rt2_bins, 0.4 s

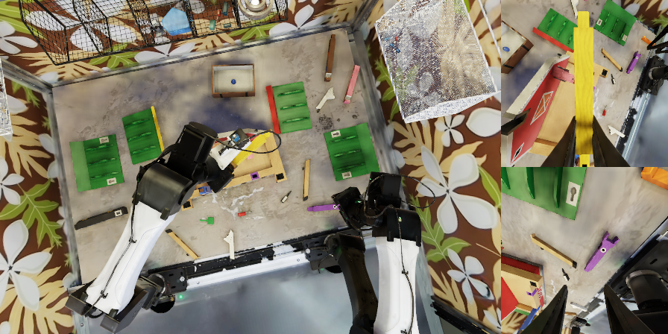R 140 -321 116, 12 16 -98, -93 -32 -16, 48. L 316 -34 233, 8 -50 -86, -89 -43 17, 20. Camera 248 -70 867, 8 -2 -100, -21 -98 0

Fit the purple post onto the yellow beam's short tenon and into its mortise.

0 119 133 114 141 151 78 123 128 128 129 128 127 128 255
